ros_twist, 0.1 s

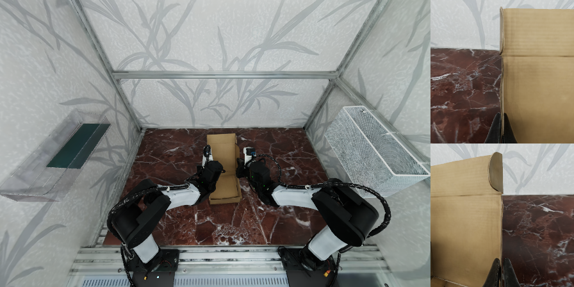R 395 -62 131, 89 34 -31, 29 -94 -19, 2. L 399 92 133, 94 5 -34, 5 -100 1, 2. Camera -49 60 798, 64 0 -77, -1 -100 0

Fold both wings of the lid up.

right_twist: {linear: {x: -0.011, y: 0.027, z: 0.003}, angular: {x: -0.40, y: -0.13, z: -0.58}}
right_gripper: {position: 0.000}
left_twist: {linear: {x: -0.007, y: -0.006, z: 0.002}, angular: {x: 0.16, y: -0.10, z: 0.19}}
left_gripper: {position: 0.000}
